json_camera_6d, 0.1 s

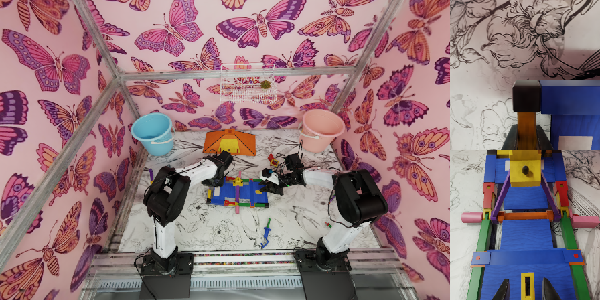R 175 176 883, -81 34 49, 5 -78 63, 26. L -73 163 933, -21 37 91, 97 17 15, 14. Camera 872, -2 -63 -78
{"right": {"position": [0.175, 0.176, 0.883], "rotation": [-0.591, -0.531, -0.608, 0.051, -0.776, 0.629], "gripper": 0.026}, "left": {"position": [-0.073, 0.163, 0.933], "rotation": [0.099, -0.914, 0.393, 0.974, 0.171, 0.152], "gripper": 0.014}}

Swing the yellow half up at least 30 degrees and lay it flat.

{"right": {"position": [0.174, 0.176, 0.882], "rotation": [-0.589, -0.532, -0.608, 0.050, -0.775, 0.630], "gripper": 0.026}, "left": {"position": [-0.067, 0.173, 0.947], "rotation": [0.075, -0.918, 0.389, 0.995, 0.091, 0.025], "gripper": 0.000}}
